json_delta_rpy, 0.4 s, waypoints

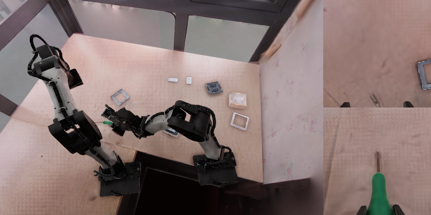R 228 263 72, 36 78 -51, 90 -43 -2, 25. L 363 396 241, 40 19 -90, 42 -91 0, 50. Camera -142 23 865, 48 -3 -88, -10 -99 -2

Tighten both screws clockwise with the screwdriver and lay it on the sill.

{"right": {"position": {"x": -11.4, "y": -5.2, "z": -51.3}, "rotation": {"roll": -0.4, "pitch": -0.4, "yaw": 1.5}, "grip": 0.00}, "left": {"position": {"x": 1.1, "y": 0.2, "z": -2.3}, "rotation": {"roll": -0.3, "pitch": 0.2, "yaw": -0.3}}}
